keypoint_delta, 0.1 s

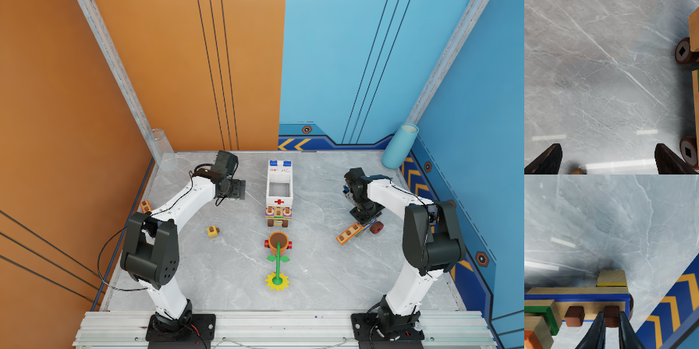R 392 806 471, 45 89 9, 77 -43 46, 13. L -127 735 548, 4 86 51, 100 -1 -7, 84. Camera 871, -1 76 65, 100 1 0

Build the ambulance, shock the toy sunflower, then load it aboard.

R500506500487506492513492507 L500500500496501500505500500
